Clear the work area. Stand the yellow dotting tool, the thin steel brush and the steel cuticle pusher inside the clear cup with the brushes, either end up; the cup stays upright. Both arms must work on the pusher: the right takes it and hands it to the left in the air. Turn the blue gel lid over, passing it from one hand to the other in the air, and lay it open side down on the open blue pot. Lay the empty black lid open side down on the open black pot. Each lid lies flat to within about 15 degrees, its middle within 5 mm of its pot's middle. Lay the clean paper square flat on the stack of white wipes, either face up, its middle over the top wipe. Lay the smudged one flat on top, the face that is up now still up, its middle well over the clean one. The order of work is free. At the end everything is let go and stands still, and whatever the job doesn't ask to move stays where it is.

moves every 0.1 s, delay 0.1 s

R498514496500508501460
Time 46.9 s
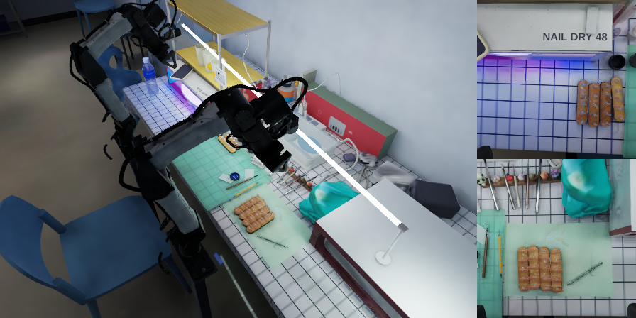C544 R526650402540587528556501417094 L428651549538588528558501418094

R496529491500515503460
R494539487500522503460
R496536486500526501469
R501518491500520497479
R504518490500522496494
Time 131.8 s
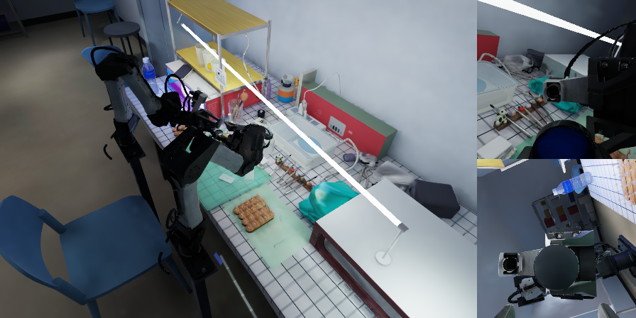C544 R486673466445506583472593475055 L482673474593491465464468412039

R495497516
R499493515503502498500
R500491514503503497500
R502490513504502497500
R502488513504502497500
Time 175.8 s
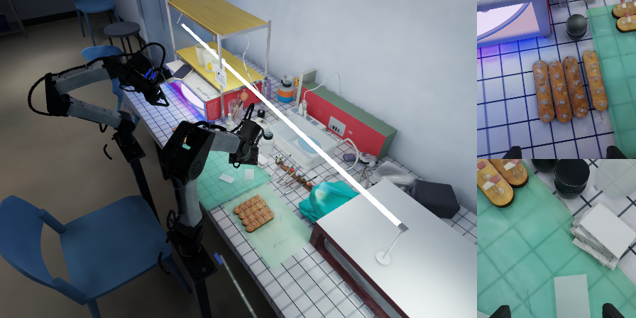C544 R508708460508581559599498489061 L423682522557579525540501408055

R498497473497493503500
R496498476497494503500
R497499477497495503500
R498498480498496503500
R495496485499496503500
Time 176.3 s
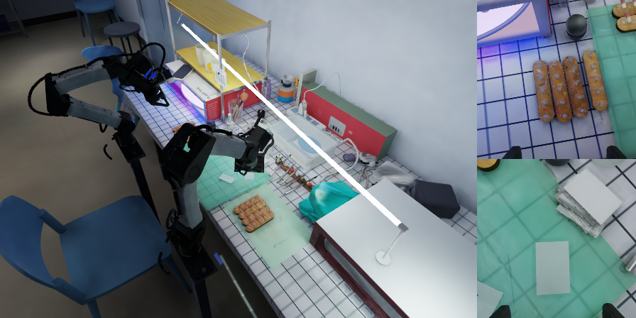C544 R512709452506583556600498493061 L423682522557579525540501408055

R492498490499497504500
R490500493500497504500
R490503494500498504500
R491505494500499503500
R494504496
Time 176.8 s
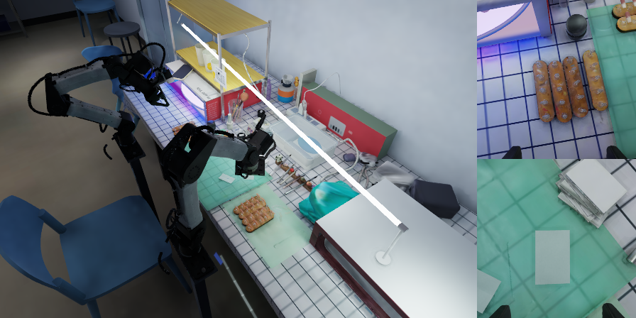C544 R511711449503584554600499495061 L423682522557579525540501408055

R497502498
R498499500
R498497500
R498497500
R497498499
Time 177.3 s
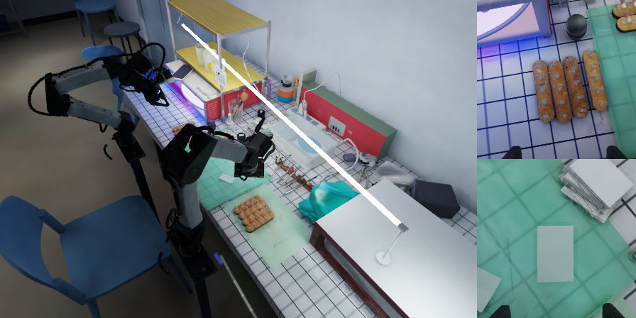C544 R511713449504584555600499495061 L423682522557579525540501408055

R497498499
R497498499
R498498499
R498498499
R498499499
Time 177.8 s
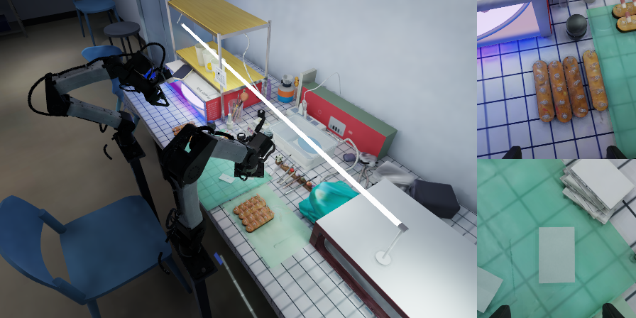C544 R511713449503583555600500496061 L423682522557579525540501408055

R499499498
R499499498
R499499498
R498499499
hold
hold
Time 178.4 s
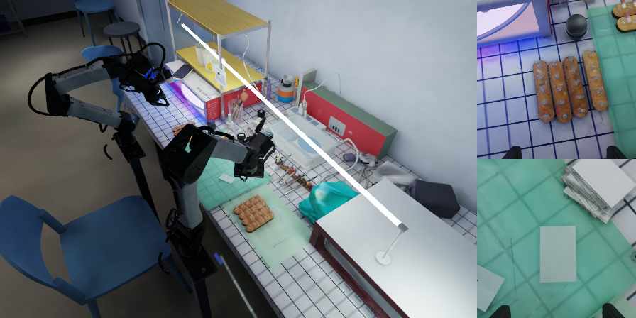C544 R510713449502583555600501496061 L423682522557579525540501408055

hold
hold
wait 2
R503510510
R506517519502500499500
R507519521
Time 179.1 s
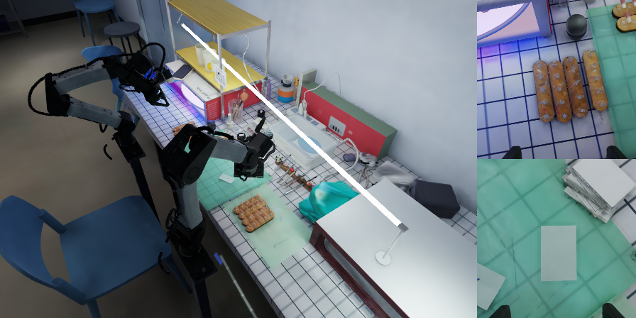C544 R510713449502583555600501496061 L423682522557579525540501408055

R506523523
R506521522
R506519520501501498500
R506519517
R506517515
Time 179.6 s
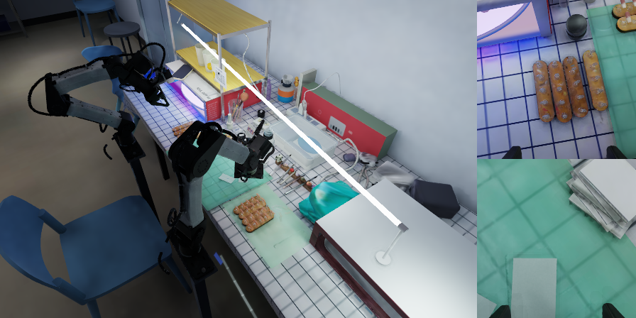C544 R510719454500583556600502497061 L423682522557579525540501408055

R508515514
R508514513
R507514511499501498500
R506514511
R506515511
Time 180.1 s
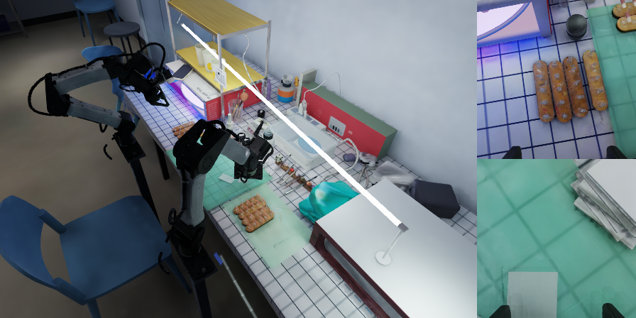C544 R510723456499583556600503498061 L423682522557579525540501408055

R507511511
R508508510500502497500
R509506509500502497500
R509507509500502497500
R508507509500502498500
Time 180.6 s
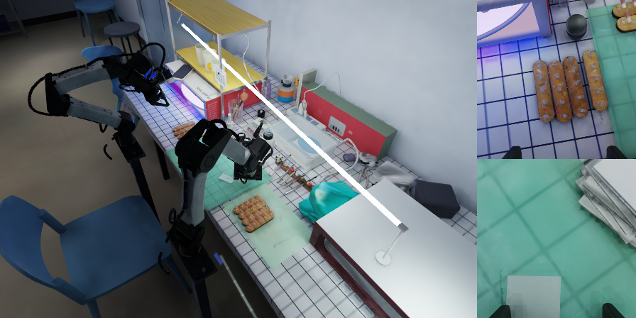C544 R509725456499583555600503498061 L423682522557579525540501408055

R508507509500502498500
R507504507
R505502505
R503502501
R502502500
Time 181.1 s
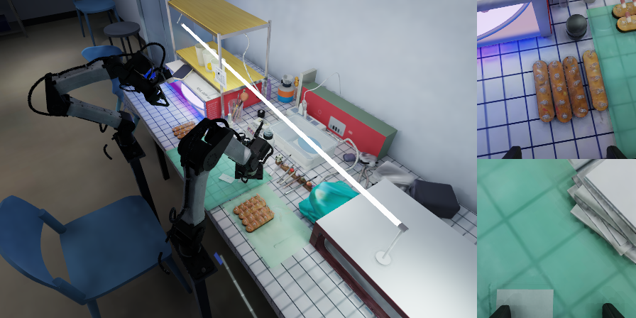C544 R511726459500583556600502497061 L423682522557579525540501408055

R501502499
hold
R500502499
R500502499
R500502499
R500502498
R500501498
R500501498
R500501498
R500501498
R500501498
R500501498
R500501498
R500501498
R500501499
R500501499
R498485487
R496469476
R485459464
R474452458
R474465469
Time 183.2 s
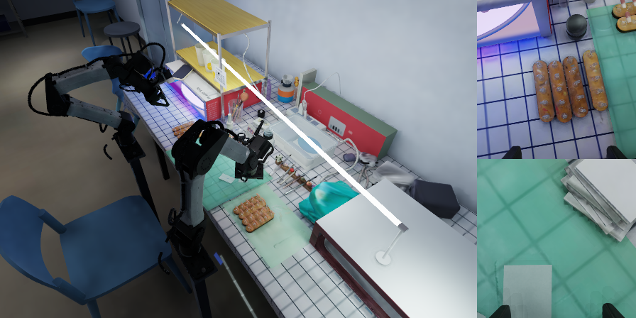C544 R510719453503584554600499495061 L423682522557579525540501408055

R480483481500497502500
R488496490500498503500
R490498493500498503500
R491497495501498503500
R492495497502498502500
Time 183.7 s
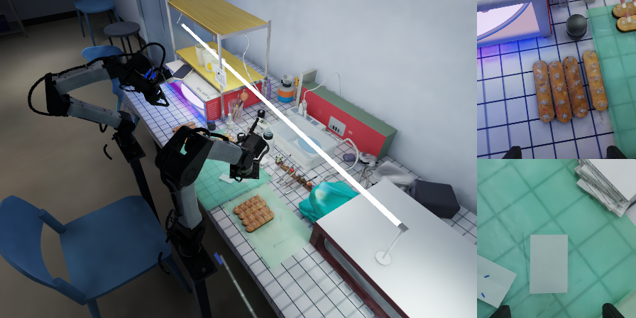C544 R506714447503584553600499495061 L423682522557579525540501408055

R493494498503498502500
R495493500503498501500
R497493502504498501500
R498495503503499501500
R499498502
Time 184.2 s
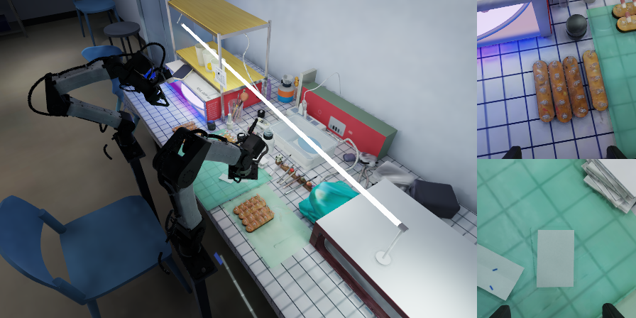C544 R505713446502584554600500497061 L423682522557579525540501408055

hold
hold
hold
hold
hold
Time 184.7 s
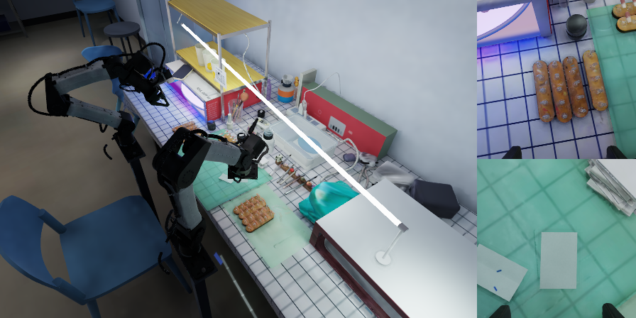C544 R504713447501583555600501497061 L423682522557579525540501408055

R503509509501501499500
R505517516502502498500
R506518518503502498500
R505524517
R503523516500502499500
R502521515
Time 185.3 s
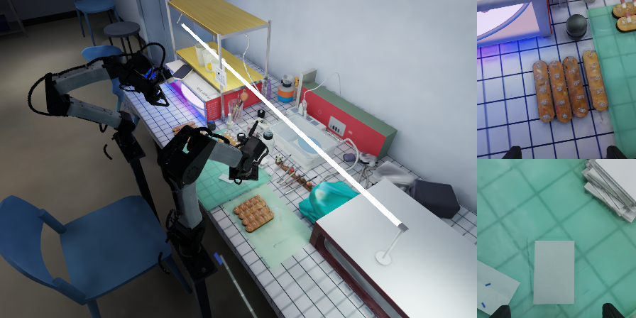C544 R506717450502582557600501496061 L423682522557579525540501408055

R501519513
R502517511
R503517509498502499500
R503517507497502499500
R502517506497502499500
